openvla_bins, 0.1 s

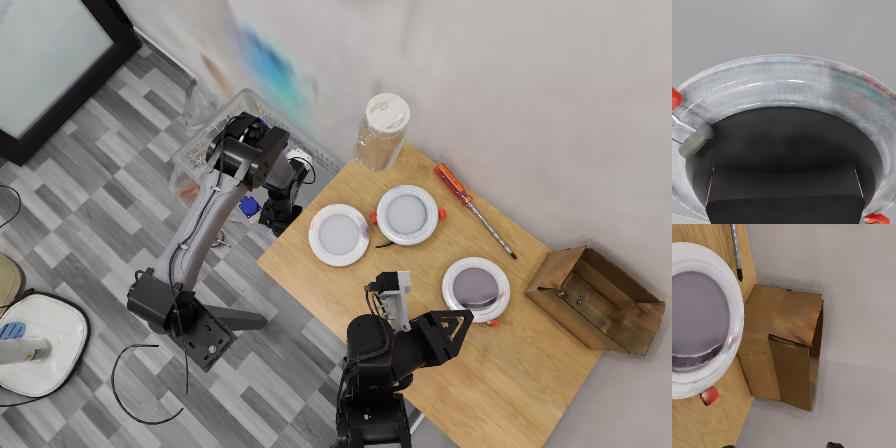R 187 147 574, 85 -35 39, 24 -40 -89, 40. L -155 9 1100, -7 48 88, 97 23 -5, 76. Camera 715, 0 -27 -96

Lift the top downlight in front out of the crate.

128 128 128 128 128 128 111 128 128 128 128 128 128 209
